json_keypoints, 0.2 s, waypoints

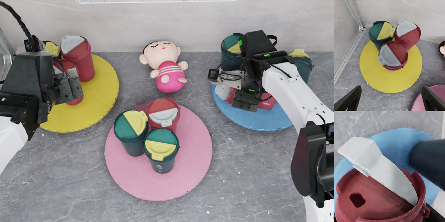R 525 -205 90, 38 -2 -92, 90 -24 38, 92. L 445 289 236, 72 19 -67, 27 -96 1, 93. Camera -4 -6 866, 51 3 -86, 1 -100 -2
{"right": {"points": [479.4, -202.8, 201.2, 475.5, -191.9, 69.4, 575.3, -218.5, 111.5]}, "left": {"points": [358.4, 266.3, 316.0, 459.8, 235.0, 236.4, 429.6, 344.0, 235.3]}}

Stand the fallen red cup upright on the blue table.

{"right": {"points": [480.8, -206.0, 190.2, 474.5, -194.2, 59.1, 573.0, -220.5, 97.2]}, "left": {"points": [358.3, 266.4, 316.0, 459.6, 234.8, 236.2, 429.3, 344.1, 235.2]}}
